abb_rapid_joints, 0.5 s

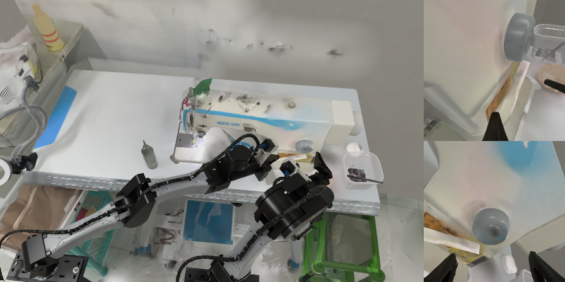R joints -49 117 36 77 -48 -55, 373 -486 75, 100 -1 -5, 3 -62 78, 80. L joints -57 175 152 10 1 0, 411 -399 17, 51 -83 -22, -85 -53 0, 0. Camera -164 -241 931, 56 6 -83, 10 -99 0
T_ROB_R: MoveAbsJ [-48.8,117.4,36.0,77.0,-48.2,-54.7], vmax, fine, tool0;
T_ROB_R: g_MoveTo 80.0;
T_ROB_L: MoveAbsJ [-57.4,174.9,152.1,10.3,0.7,0.3], vmax, fine, tool0;
T_ROB_L: g_MoveTo 0.0;

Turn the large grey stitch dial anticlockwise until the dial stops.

T_ROB_R: MoveAbsJ [-49.1,116.5,35.4,77.2,-48.9,-54.4], vmax, fine, tool0;
T_ROB_R: g_MoveTo 80.4;
T_ROB_L: MoveAbsJ [-57.4,175.2,152.0,10.0,0.7,0.4], vmax, fine, tool0;
